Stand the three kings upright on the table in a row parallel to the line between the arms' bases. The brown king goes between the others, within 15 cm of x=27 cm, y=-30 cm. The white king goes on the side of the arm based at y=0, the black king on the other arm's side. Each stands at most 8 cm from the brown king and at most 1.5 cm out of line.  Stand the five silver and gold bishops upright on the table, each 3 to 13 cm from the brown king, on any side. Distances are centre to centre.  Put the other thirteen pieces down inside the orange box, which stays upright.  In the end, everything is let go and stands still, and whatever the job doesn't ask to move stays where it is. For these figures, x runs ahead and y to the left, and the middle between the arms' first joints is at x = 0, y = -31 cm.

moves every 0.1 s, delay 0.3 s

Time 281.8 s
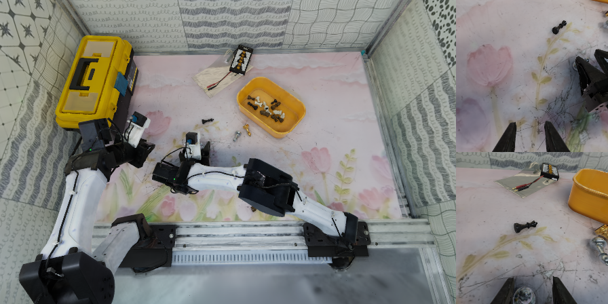C569 R472697336521538590598491481036 L432680325530579554588498453027

R524488465489502507500
R520490472491502507500
R519492473491503509493
R519493473491504511493
R522497468489504511500
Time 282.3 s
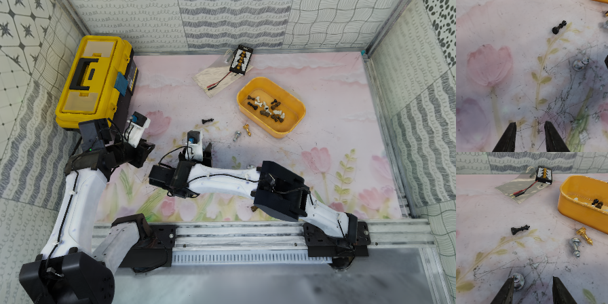C569 R476690327520545587598492482036 L432680325530579554588498453027

R514493475492504510500
R512494476492504510500
R512495478492504510500
R515496478492504509500
R510492482494503509500
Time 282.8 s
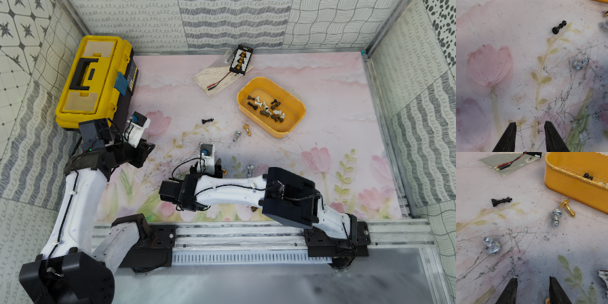C569 R483695317520556581598494480030 L432680325530579554588498453027

R505491486495503509500
R504492489496503509500
R503492491497503509500
R501491493498502509500
R499489494498502509500
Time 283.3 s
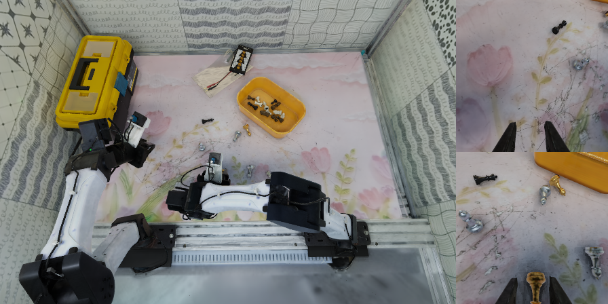C569 R489700310521562575597493479030 L432680325530579554588498453027

R498486496499502509500
R497487498500502508500
R497489499500502508500
R496490499500501507500
R496489500500501507500
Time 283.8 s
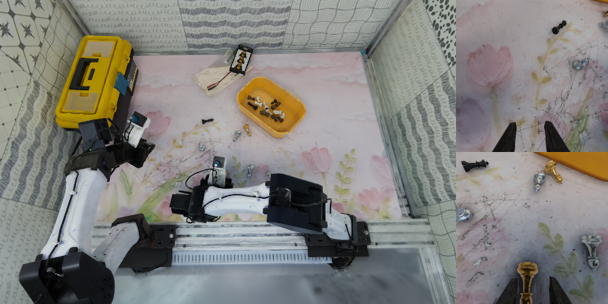C569 R491703307521565573597493478030 L432680325530579554588498453027

R496487500500501506500
R496486500500501506500
R497486500500501506500
R497486500500501506500
R497486500500501505500
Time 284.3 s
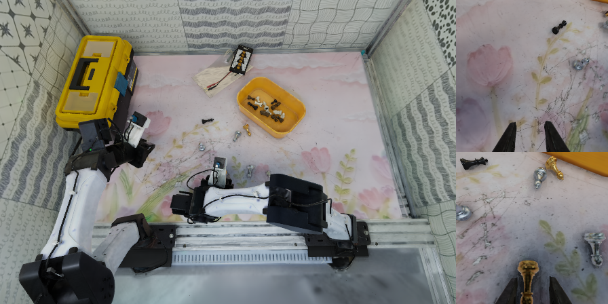C569 R490704307520565573597495478030 L432680325530579554588498453027

R497485500500501505500
R497485500500501505500
R497485500501501505500
R497485500501501505500
R497485500501501505500
R498485501500501505500
R498485501500501505500
R498485501500501505500
R498486501500501505500
R498487501500501504500
R499489501501501504500
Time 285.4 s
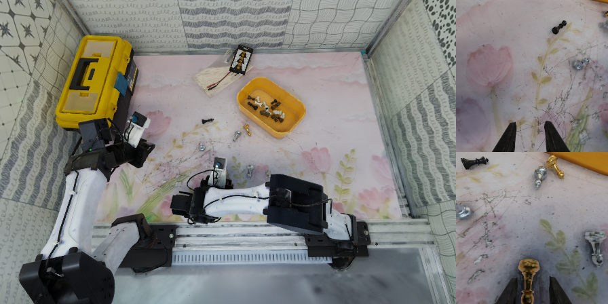C569 R490704307520565573597496478030 L432680325530579554588498453027

R500492501
R500493501
R500493501
R499493501
R499493501
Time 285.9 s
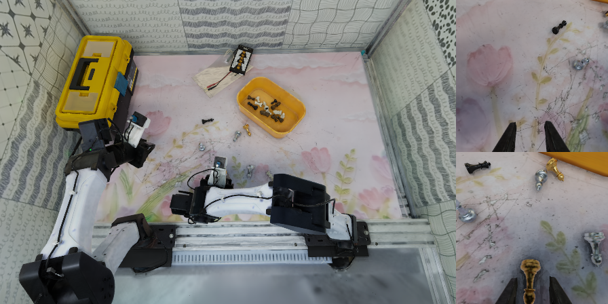C569 R490702307518566573597498477030 L432680325530579554588498453027

R499493501
R499493501
R499493501
R499493501
R500495501
R500498501
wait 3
R500507500
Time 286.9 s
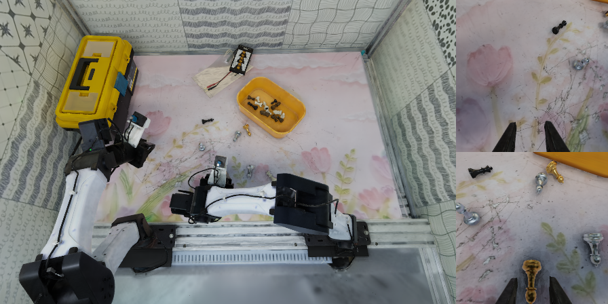C569 R489700307517566573597500477030 L432680325530579554588498453027

R499512500
R498515500
R498517500
R499517500
R500520500499500497500
R501522500499500496500
R502524499499500496500
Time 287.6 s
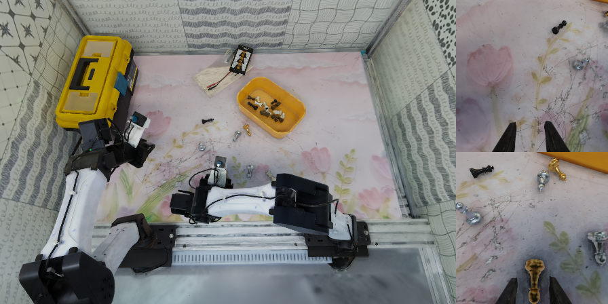C569 R488701307515566574597503477030 L432680325530579554588498453027

R503522499499500496500
R503521499499500496500
R503520499499500496500
R503519499499500496500
R503518499499500496500
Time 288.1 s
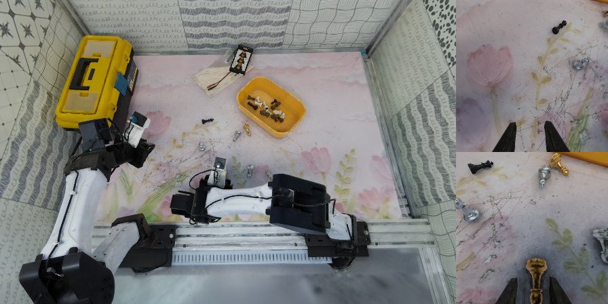C569 R488704307515566574597503477030 L432680325530579554588498453027

R503516499499500496500
R503516499499500496500
R503516499499500496500
R504516499499500496500
R504516499499500496500
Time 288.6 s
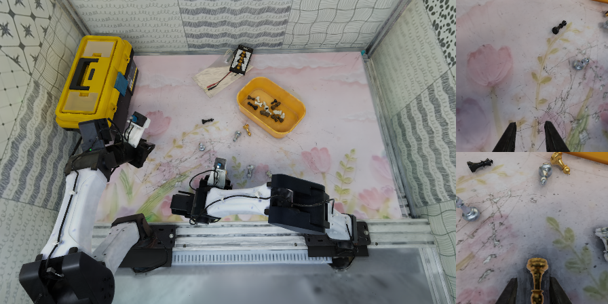C569 R488705307515566574597504477030 L432680325530579554588498453027

R504516499499500496500
R503515499499500496500
R503515499499500496500
R503515499499500496500
R503515499499500496500
R503515499499500496500
R503513499499500496500
R501507500
hold
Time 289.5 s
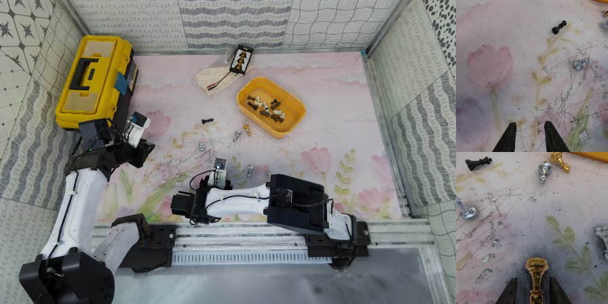C569 R488707307516566573597502477030 L432680325530579554588498453027

hold
hold
R499500500500500500471
R499500500500500500471
R499500500500500500489
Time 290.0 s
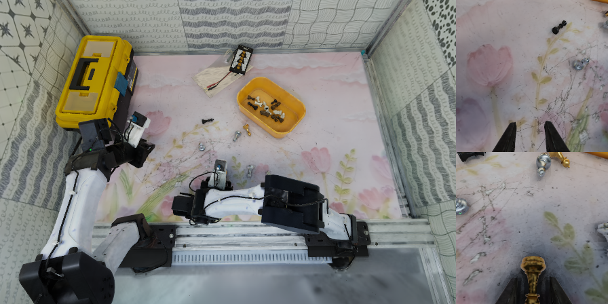C569 R489709307518566573597500477030 L432680325530579554588498453027

R499499500500500500489
R499500500500500500489
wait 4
R499491500
R499484500
R497469499496501502490
R495457497493502504490
R491457495487504507490
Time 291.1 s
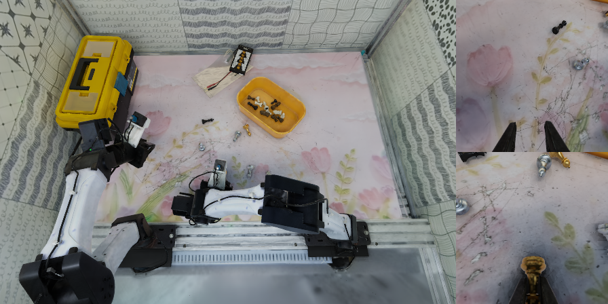C569 R489708307518566573597499477012 L432680325530579554588498453027

R488461493482505510490
R489472492478506511490
R491482491476506511490
R491487489475506511490
R488488487474506512490
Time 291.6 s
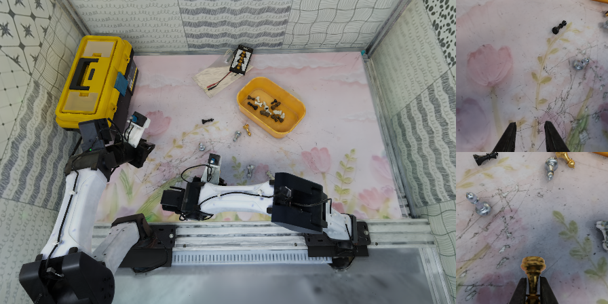C569 R482698305515577562596503473012 L432680325530579554588498453027

R485488486474505512490
R484491486474505512490
R485494486474505511490
R485499485473505510490
R485502485473505510490
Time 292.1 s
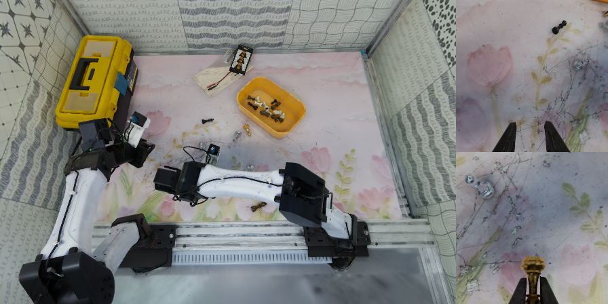C569 R476695302506593535593507464012 L432680325530579554588498453027

R485502484473505510490
R484499484473506511490
R482497484473506512490
R480496485473506512490
R480496485473506512490
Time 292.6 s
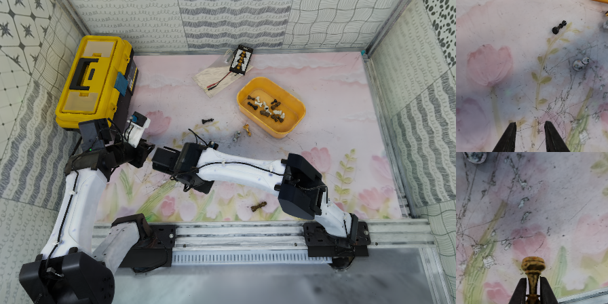C569 R470695298496600505589506455012 L432680325530579554588498453027

R480497485473505512490
R480498485473505513490
R481501487475505513490
R480505488477505513490
R484509491484504510490
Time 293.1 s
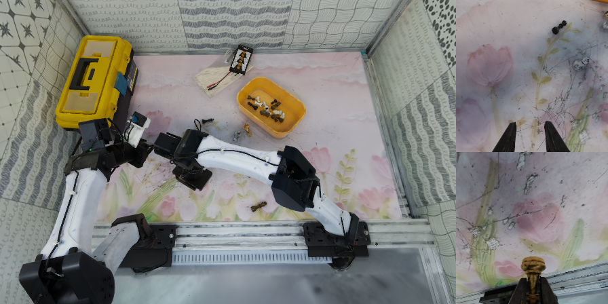C569 R464696294484596476584501446012 L432680325530579554588498453027

R489513493489502507490
R493513495493501505490
R495511498495501504490
R496509499496501504490
R497507500497500503490
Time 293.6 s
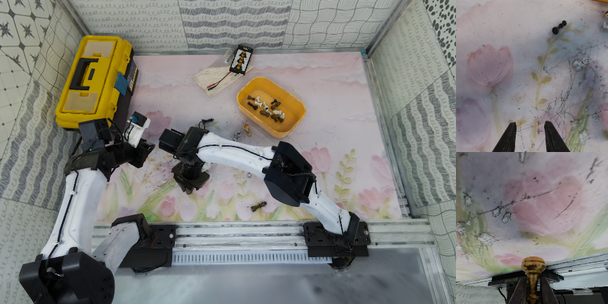C569 R460700291475588460582498443012 L432680325530579554588498453027

R498508500497500502490
R499508500497500502490
R499508501497500502490
R499506500498500503490
R500504500498500502490
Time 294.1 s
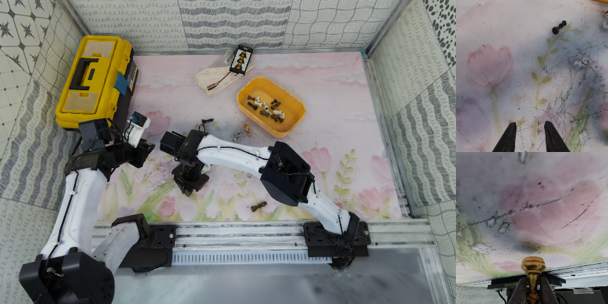C569 R459703291474587459582498443012 L432680325530579554588498453027

R500503500498500502490
R499500501498500503490
R499500501498500502525
R500500500498500502525
R500500500498500502519
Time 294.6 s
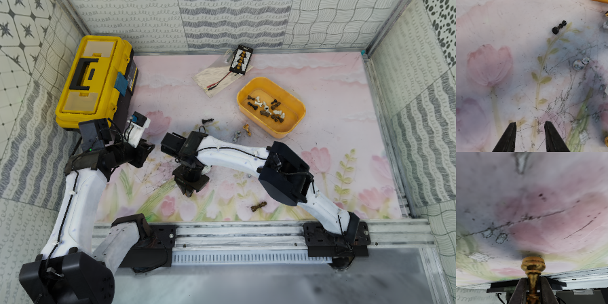C569 R459705291473587459582498443012 L432680325530579554588498453027

R500500500498500502500
R500500500498500502500
R501500500497500502500
R501495500497500502500
R501491500
R500482500
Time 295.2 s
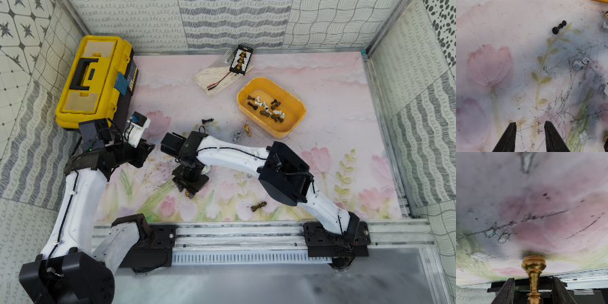C569 R459705291473587459582498442035 L432680325530579554588498453027

R500474500
R499470501
R498470501
R500477500
R500481500
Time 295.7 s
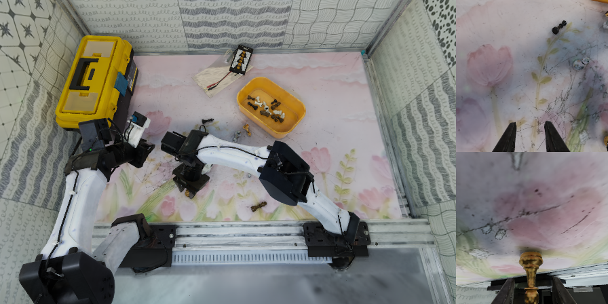C569 R459702291473587458582497442035 L432680325530579554588498453027

R500484500
R499484501
R498484501500500503500
R498484501500500504500
R497484501500500504500
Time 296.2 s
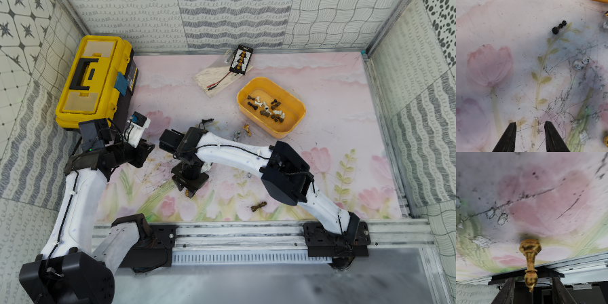C569 R460700291475587457582496442035 L432680325530579554588498453027

R497485502500500504500
R497485501500500504500
R497485502500500504500
R497485501500500504500
R497485501500500504500
R497485501500500504500
R497485501500500504500
R497484502500500504500
R497485502500500504500
R498486502501500503500
R498486502501500503500
R498486502501500503500
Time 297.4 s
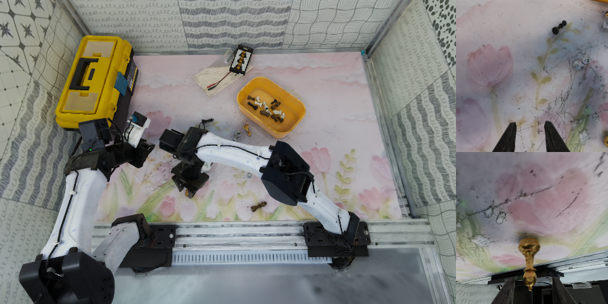C569 R459700290474586457582496442035 L432680325530579554588498453027

R498486502501500503500
R498486502501500503500
R498486502501500503500
R498487502501500503500
R499490501
R499494500
R500499500
hold
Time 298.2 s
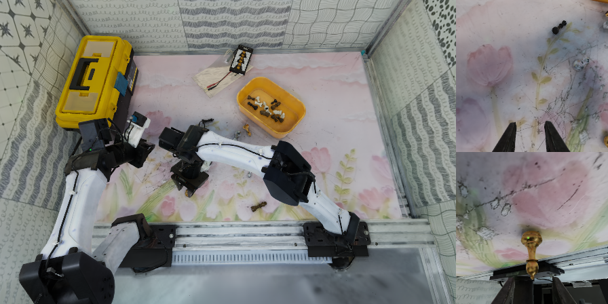C569 R459697291472586458581498442035 L432680325530579554588498453027

hold
R501494500
R502487500
R516486503501492500500
R529488506503485500500
R542494508504479500500
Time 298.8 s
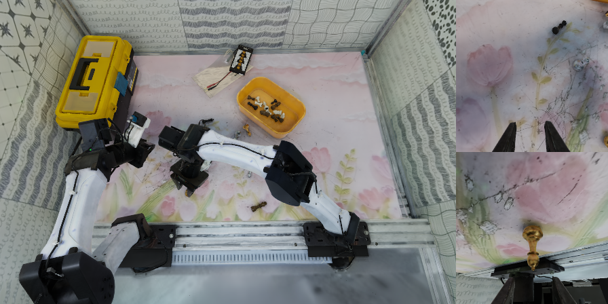C569 R459695291472586458581498442035 L432680325530579554588498453027

R549500509504476499500
R540506504503480498500
R541510503504478497494
R544511503504476497494
R538510502504480497500
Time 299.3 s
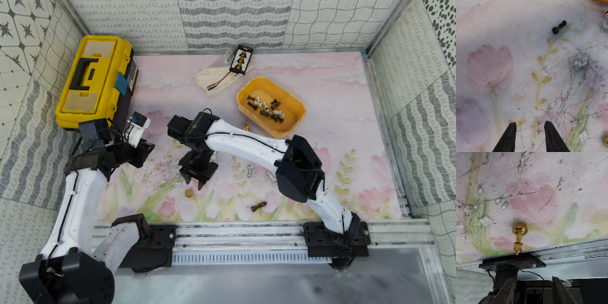C569 R470690296477587456591502458035 L432680325530579554588498453027

R541508506504479498500
R544508507505477498500
R538508505504480498500
R542508505504479497500
R544509506505476497500
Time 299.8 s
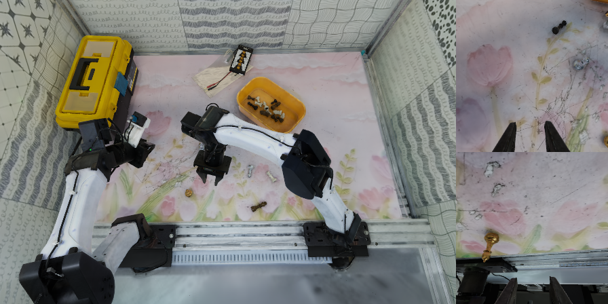C569 R483692298487589455598504480030 L432680325530579554588498453027

R539509504504480497500
R542508506504479497500
R545509507504476497500
R538508504503480497500
R541508506503478497500
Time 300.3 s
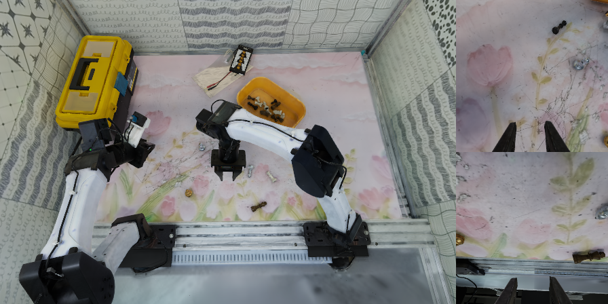C569 R496693301496591458600505502030 L432680325530579554588498453027

R544508506504476497500
R538508505503480496500
R541508507504479497500
R540509508504477497500
R537510505503480497500
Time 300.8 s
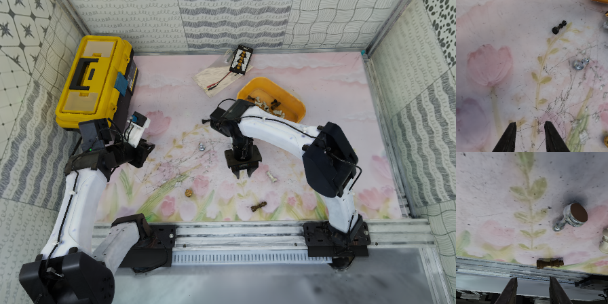C569 R510694304506592462597504525030 L432680325530579554588498453027

R533509507503481497500
R529510507503482498500
R528510506503484497500
R521509505502488497500
R517510504502489498500
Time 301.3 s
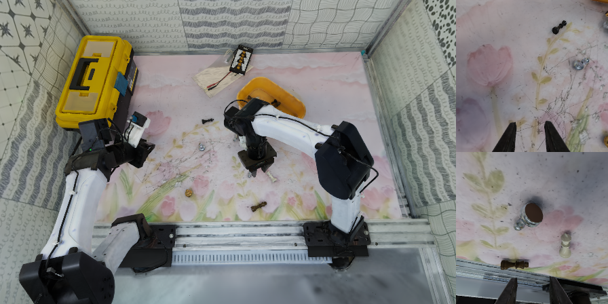C569 R521695307513594467590503544030 L432680325530579554588498453027

R516511503502490498500
R517512501501491497500
R516511502501492497500
R512510502501494497500
R510511501501495497500
